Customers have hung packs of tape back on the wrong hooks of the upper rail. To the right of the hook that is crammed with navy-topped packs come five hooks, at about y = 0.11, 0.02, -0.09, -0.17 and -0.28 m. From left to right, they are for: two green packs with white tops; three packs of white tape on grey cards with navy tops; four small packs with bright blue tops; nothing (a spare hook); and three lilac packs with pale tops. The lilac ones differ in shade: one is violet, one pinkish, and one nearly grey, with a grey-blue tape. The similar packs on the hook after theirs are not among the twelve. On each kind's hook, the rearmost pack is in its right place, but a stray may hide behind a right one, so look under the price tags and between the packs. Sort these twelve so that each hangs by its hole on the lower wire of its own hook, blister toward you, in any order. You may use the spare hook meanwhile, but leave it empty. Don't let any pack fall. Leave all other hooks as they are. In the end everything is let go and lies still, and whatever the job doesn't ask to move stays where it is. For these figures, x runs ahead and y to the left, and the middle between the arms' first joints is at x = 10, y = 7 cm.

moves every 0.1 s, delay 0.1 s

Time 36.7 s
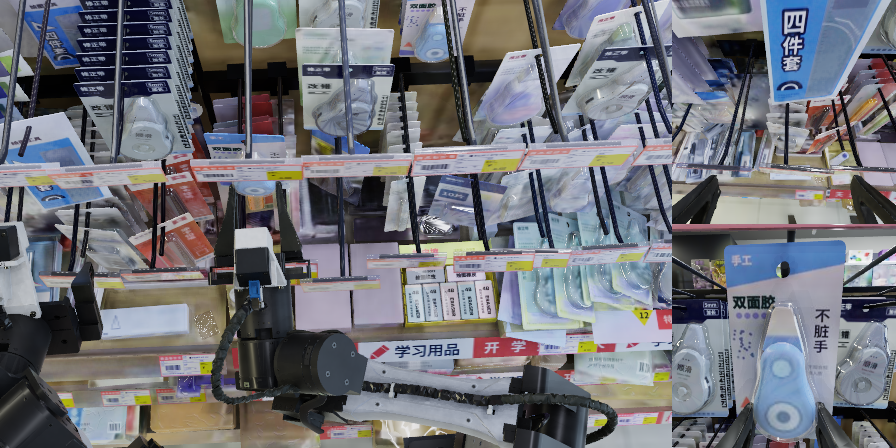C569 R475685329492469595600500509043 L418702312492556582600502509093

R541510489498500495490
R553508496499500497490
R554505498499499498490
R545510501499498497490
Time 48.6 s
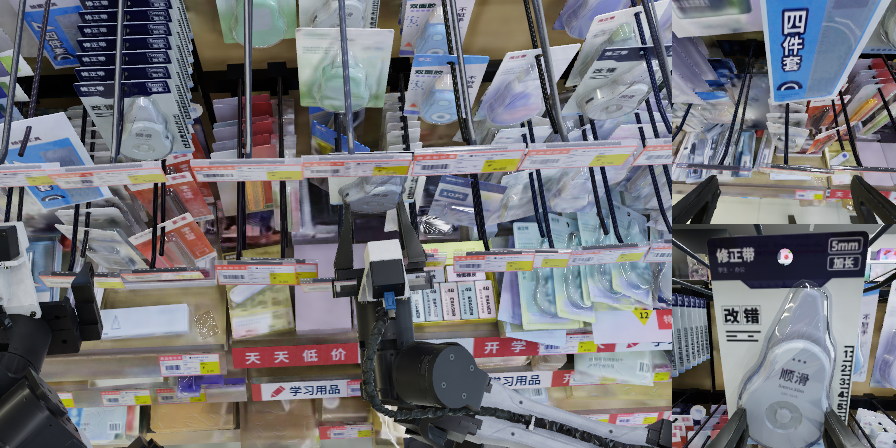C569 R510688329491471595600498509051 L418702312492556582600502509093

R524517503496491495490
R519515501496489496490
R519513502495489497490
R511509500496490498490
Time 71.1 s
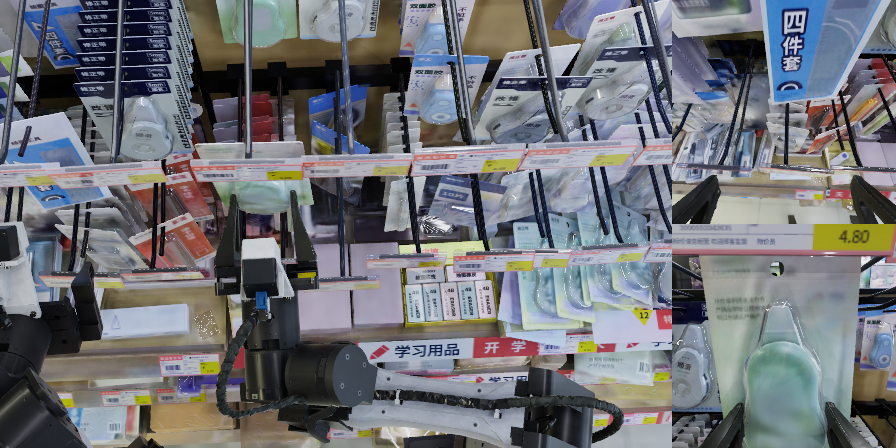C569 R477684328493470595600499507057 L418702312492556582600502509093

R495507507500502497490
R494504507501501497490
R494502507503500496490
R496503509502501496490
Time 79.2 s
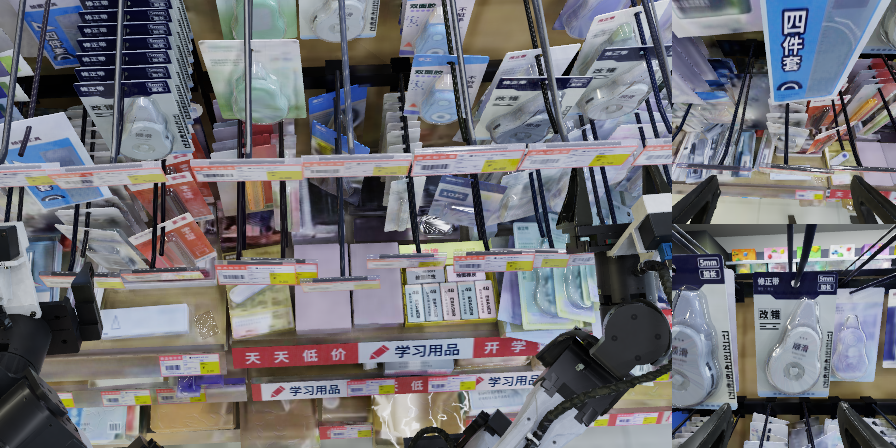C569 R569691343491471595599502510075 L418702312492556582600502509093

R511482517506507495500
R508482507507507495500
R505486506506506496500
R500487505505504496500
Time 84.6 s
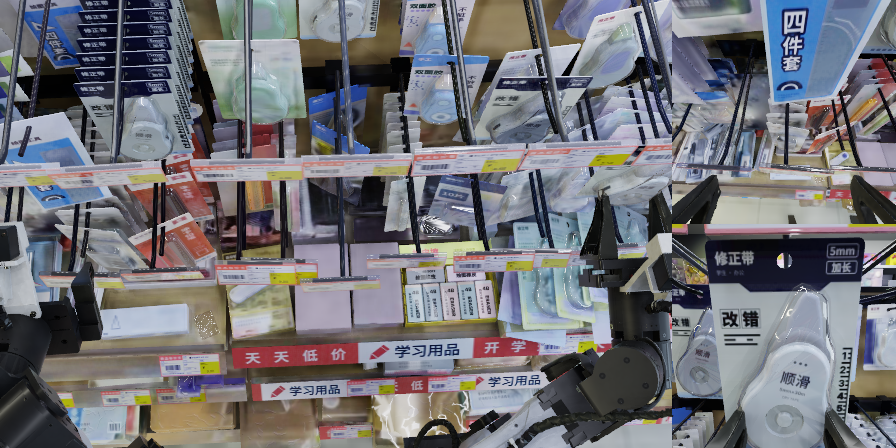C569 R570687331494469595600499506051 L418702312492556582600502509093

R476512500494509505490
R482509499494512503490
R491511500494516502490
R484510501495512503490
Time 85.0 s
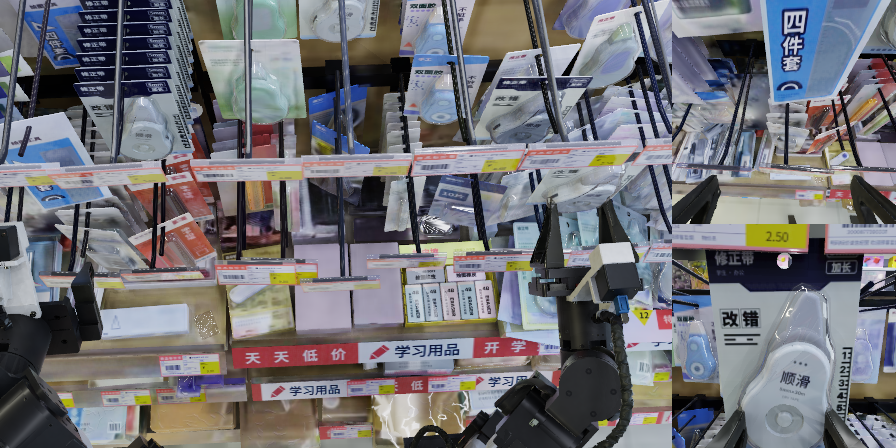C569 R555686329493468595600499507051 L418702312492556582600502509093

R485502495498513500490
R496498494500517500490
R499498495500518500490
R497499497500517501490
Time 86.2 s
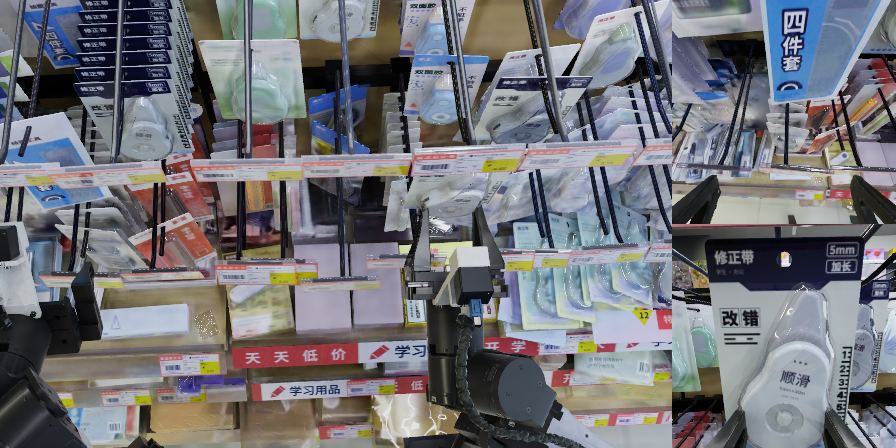C569 R523687328497469595600503504051 L418702312492556582600502509093

R469498499501501503490
R469496498502500502490
R473493498502499502490
R479490497503499503490
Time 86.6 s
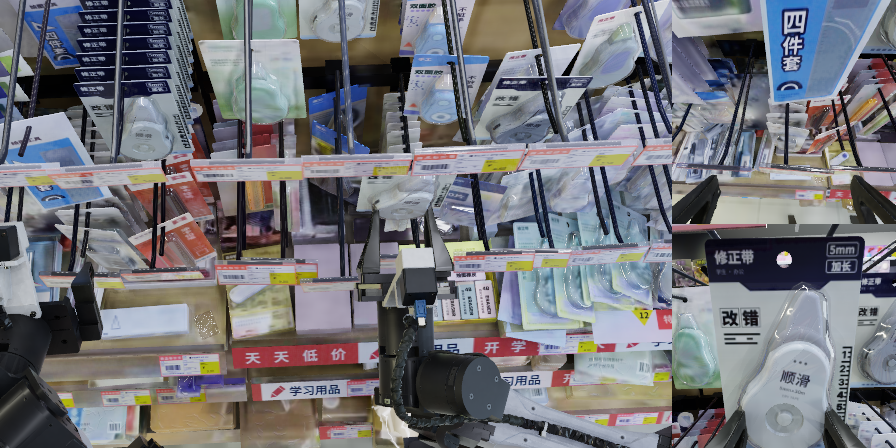C569 R511689327496470595600503505051 L418702312492556582600502509093

R489487497503499504490
R491487499503499503490
R493487499503498502490
R491490500502497501490
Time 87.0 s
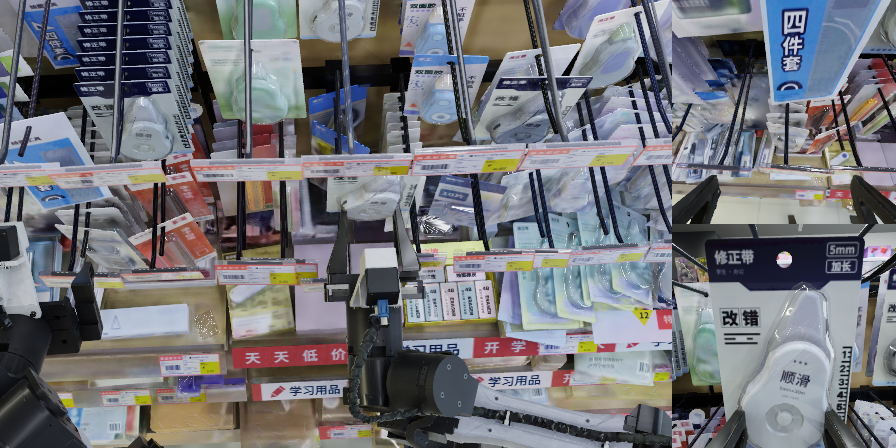C569 R504689328496470595600503505051 L418702312492556582600502509093

R488493501502497499490
R488494501502497498490
R487494501502497498490
R489493500502496499490
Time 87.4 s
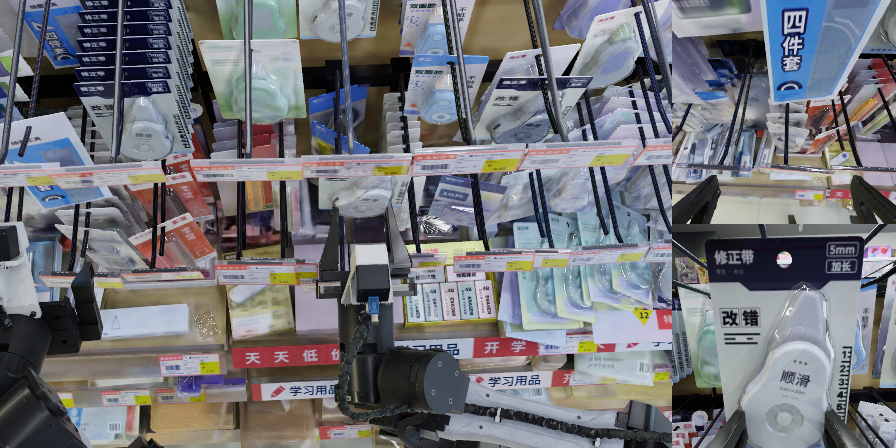C569 R502689328496471595600502505051 L418702312492556582600502509093

R491492502502496498490
R493493503501497497490
R493493503501497497490
R493494502502496497490
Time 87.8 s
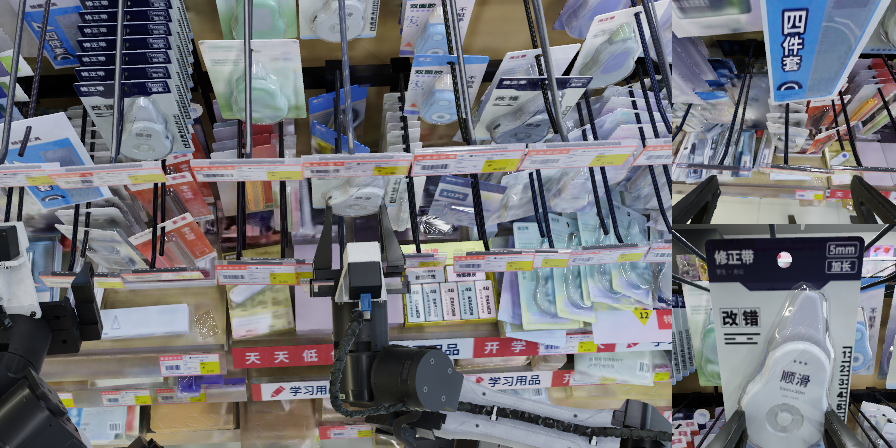C569 R500689329495471596600501505051 L418702312492556582600502509093

R494494501502496498490
R494494501503496498490
R494493500503496499490
R495492500503496499490
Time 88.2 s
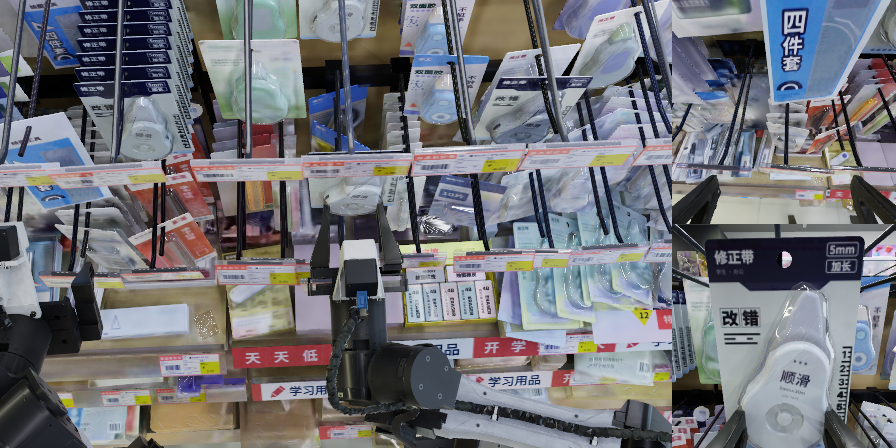C569 R500690329495472596600500505051 L418702312492556582600502509093

R495492499503497499490
R495492499503497499490
R495492500503497499490
R496492500503497499490
R496492500503497499490
R496492499503497499490
R496492499503497499490
R494489501505496498490
R492487503507494497490
R493486504508495497490
R493487504507495497490
R494491501505496498490
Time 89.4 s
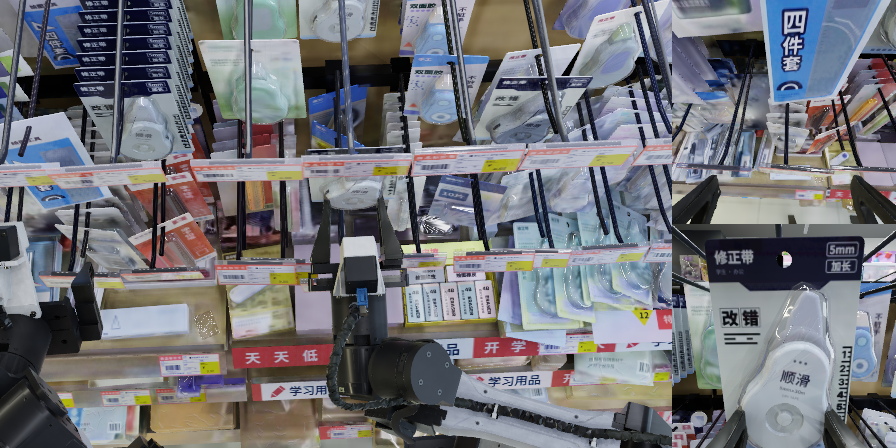C569 R500688330494469595600499506051 L418702312492556582600502509093

R496494500503498499490
R496495499502498499490
R496495500502498499490
R497495500502498499490
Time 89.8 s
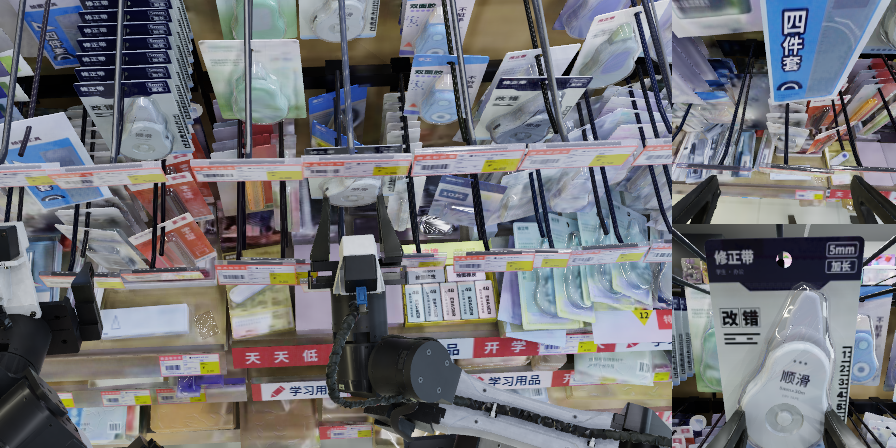C569 R500688331494468595600498506051 L418702312492556582600502509093

R498495500502498499490
R497495500502498499490
R497495499502498499490
R497495499502498499490
R497495500502498499490
R497495500502498499490
R497495500502498499490
R497495499502498499490
R497495500502498499490
R497495500502498499490
R496497502502498498490
R494499504501499497490
R494500505502499496490
R493499506502499496490
R495495507504498496490
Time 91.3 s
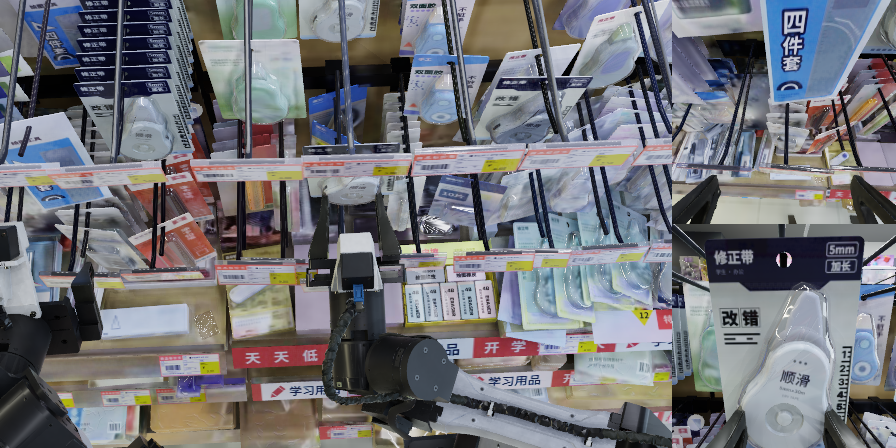C569 R499689332495468595600497505051 L418702312492556582600502509093

R496492508506498495490
R497495509505499495490
R496498509503500495490
R497500504501499497490
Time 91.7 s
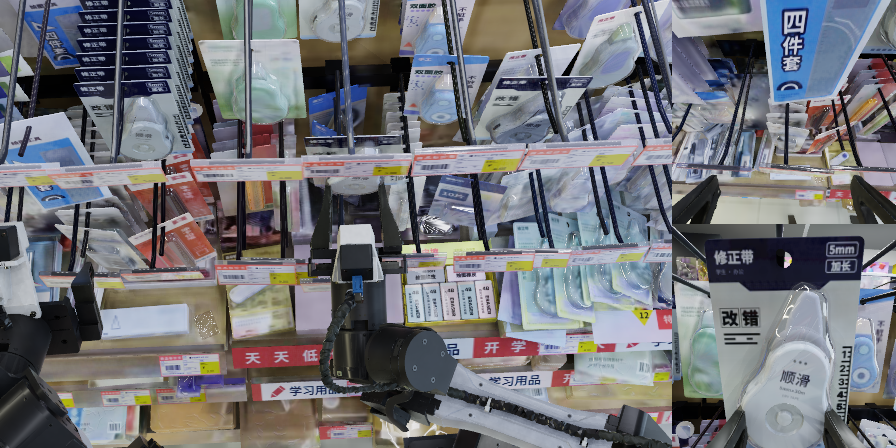C569 R500688334496466594600495502051 L418702312492556582600502509093

R499500501500500499490
hold
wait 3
R493503512499496501490
R487506522498492502490
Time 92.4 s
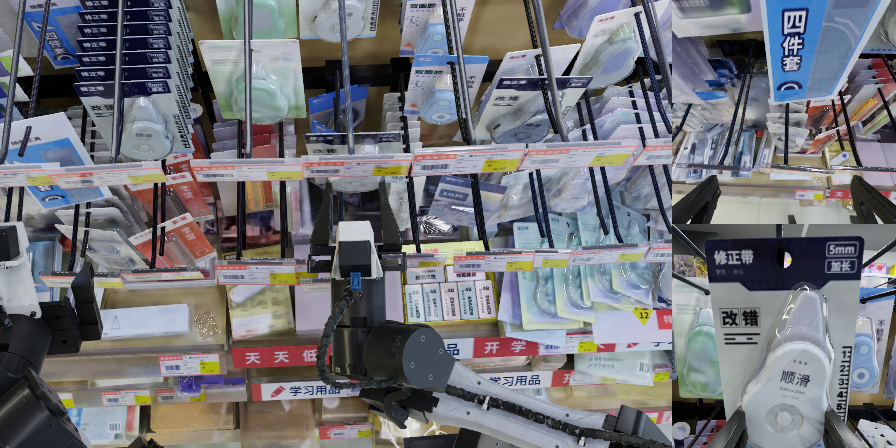C569 R500688335497466594600495502051 L418702312492556582600502509093

R486506534496490503490
R486504539496489504490
R488500535497490504490
R490498530498492504490
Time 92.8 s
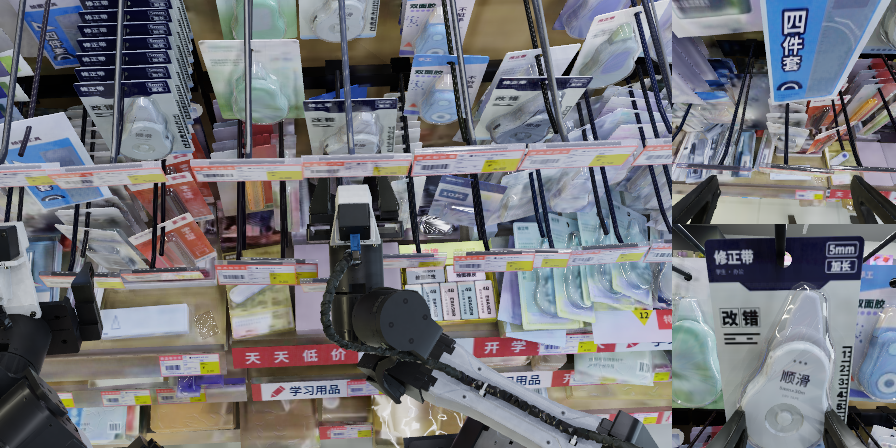C569 R499690345495469595600496504051 L418702312492556582600502509093

R493497519499494503490
R495496511500496502490
R496496504501496502523
R496496502501497501523
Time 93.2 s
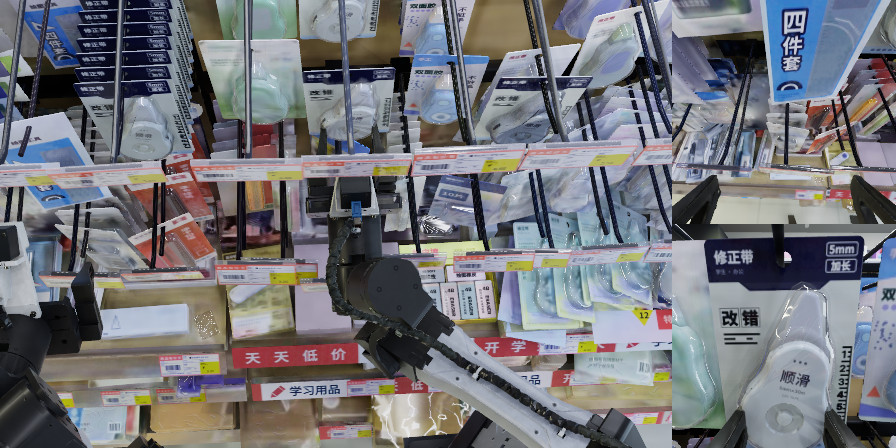C569 R498690352494471595600499506053 L418702312492556582600502509093

R496496501501497501518
R496496501501497501500
R496496501501497501500
R496496501501497501500
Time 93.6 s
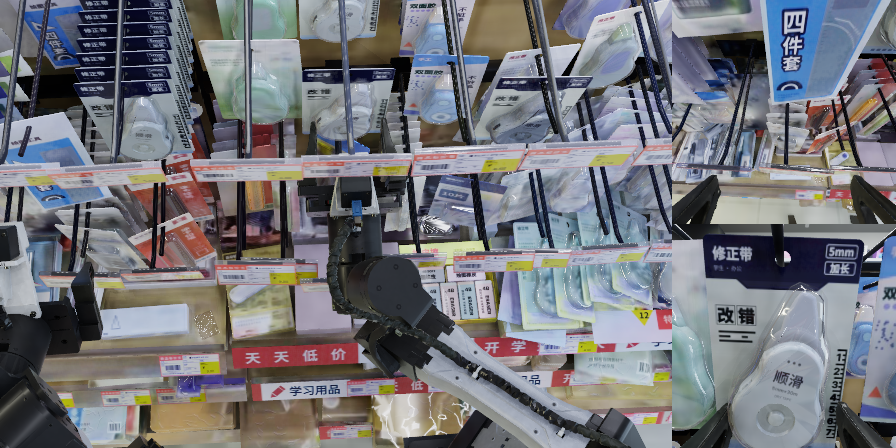C569 R498690352494471595600499506073 L418702312492556582600502509093

R501500488500500500500
R506503476500503499500
R509504463500501500500
R512503455500500501500
R512499468
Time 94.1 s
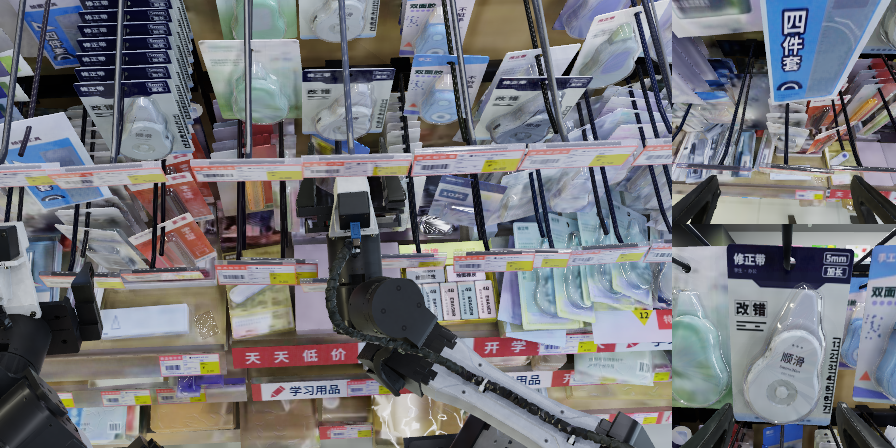C569 R498691345492471595600498508073 L418702312492556582600502509093

R523504477499500498500
R531513484497500494500
R527517487496499492500
R529514494496495494500
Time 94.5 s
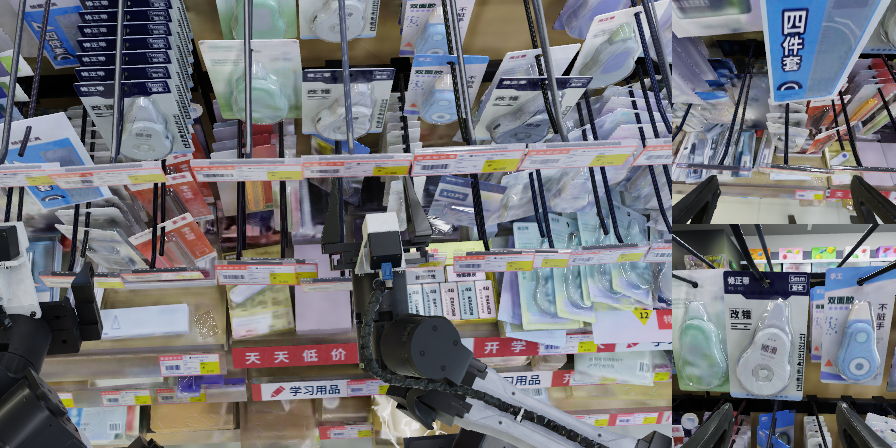C569 R506691336491470595600500509073 L418702312492556582600502509093

R527515503495491495500
R521520506494490495500
R516516503495488496500
R514511501496487498500
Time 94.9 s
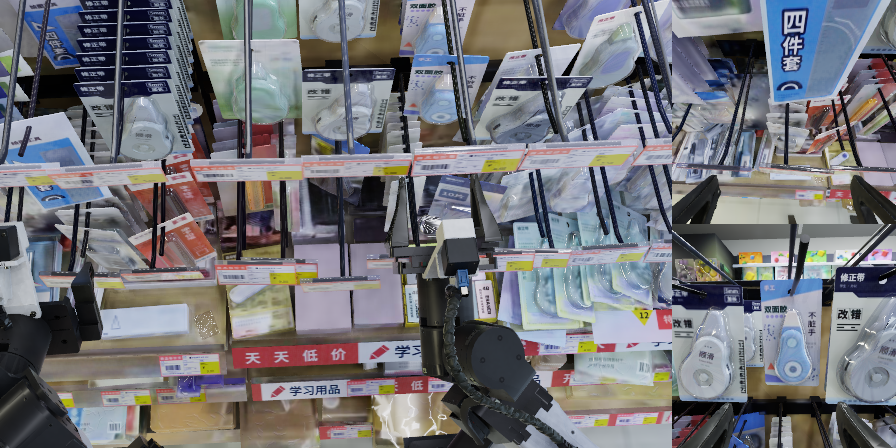C569 R523689335493469595600501508073 L418702312492556582600502509093

R520504499497487500500
R525497498499489501500
R524493497501488502500
R509496497501487501500
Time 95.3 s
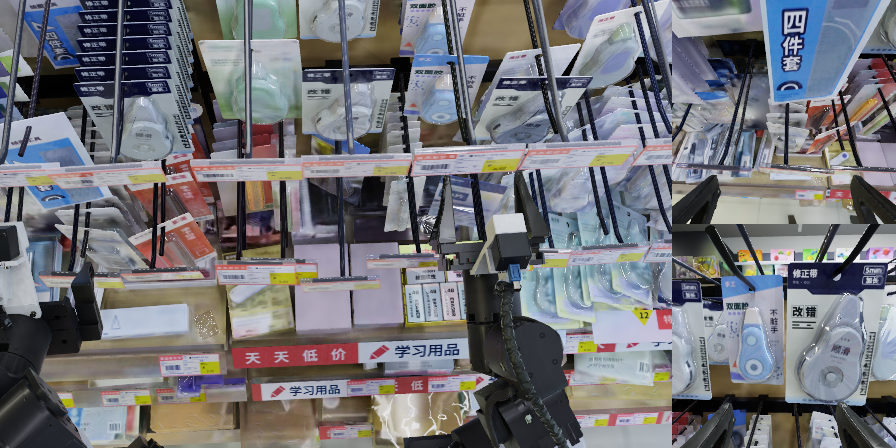C569 R536689337493469595600500507073 L418702312492556582600502509093

R504497501501488500500
R501494502501490500500
R509492504502495500500
R507491505503496500500
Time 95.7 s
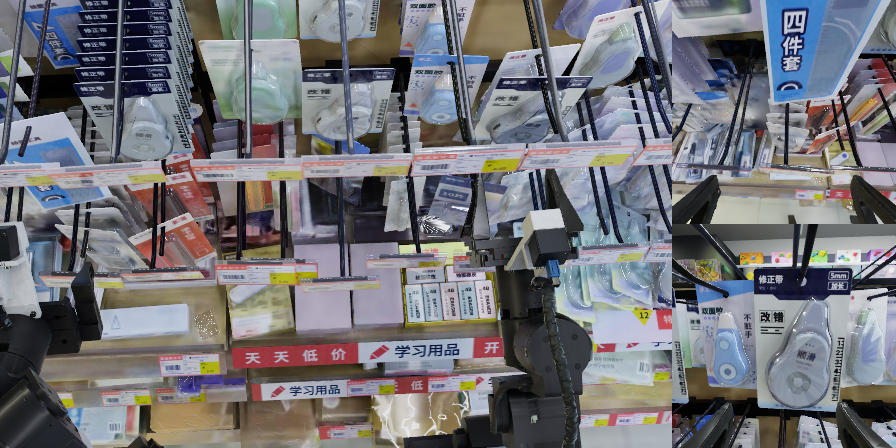C569 R543688338491469595600500509073 L418702312492556582600502509093

R502492507503497500500
R499491508503499501500
R500490508504501501500
R501490506504503501500
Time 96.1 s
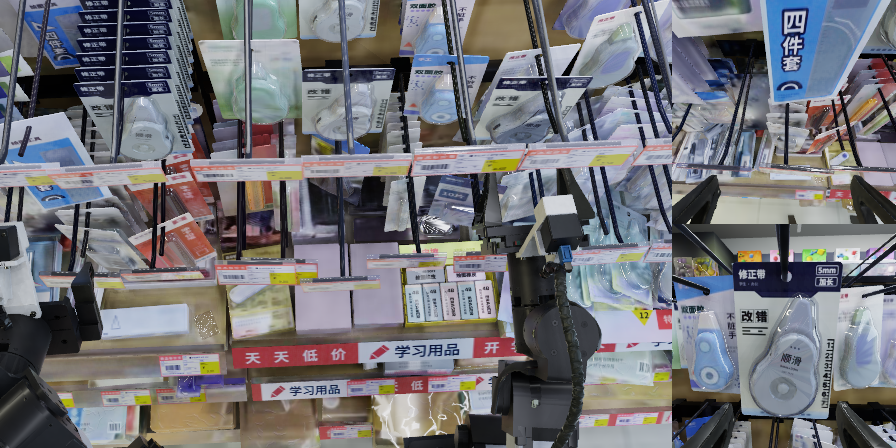C569 R545689341491470595600500510073 L418702312492556582600502509093

R503489502504503500500
R502491500503503500500
R502494500502502500500
R501497501501501500500
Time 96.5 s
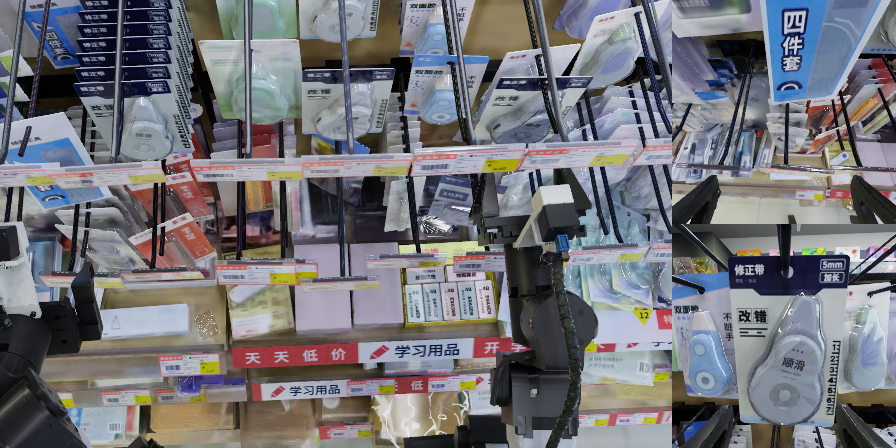C569 R544688343492470595600501509073 L418702312492556582600502509093

R501499502
R500498501
R500497500
R500497500
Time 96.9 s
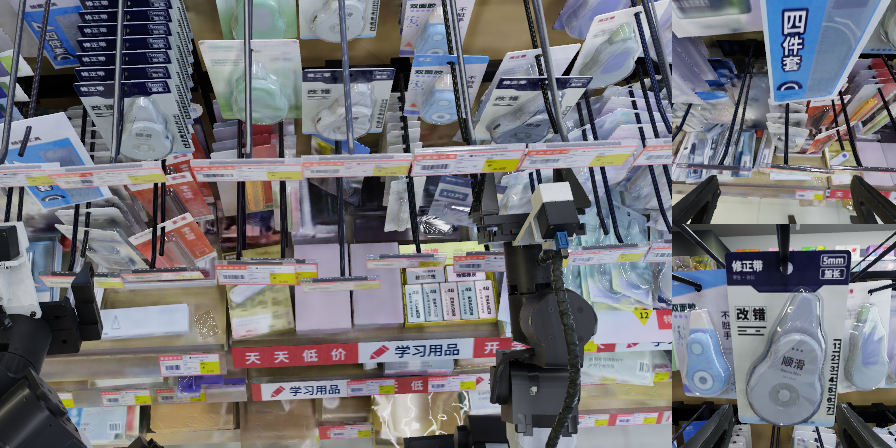C569 R544689344492470595600501509073 L418702312492556582600502509093

R500497500
R501497500
R501497500
R500497499
R500497499
R500497499
R500497499
R501497499
R500497499
R500497499
R501497500
R501498500
R501498500
R501496504
R501496508
R501495509
R501493508
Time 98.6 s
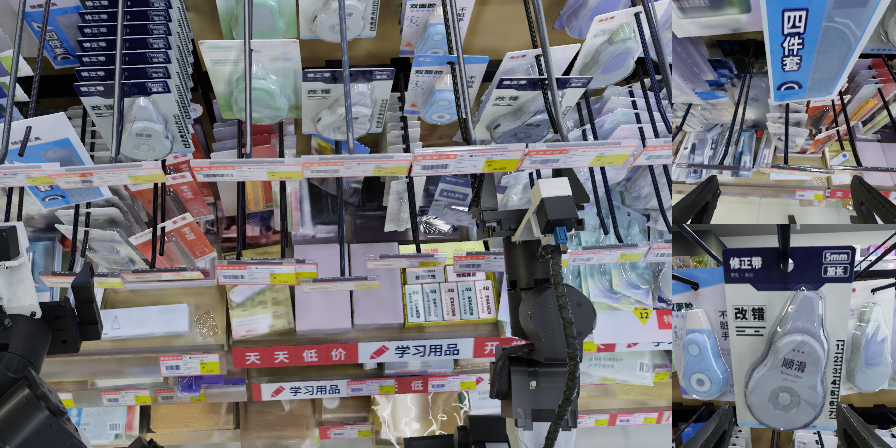C569 R544689346491471595600501509073 L418702312492556582600502509093

R501490505503501499500
R501489503504501499500
R501490502504501499500
R501492502503501500500
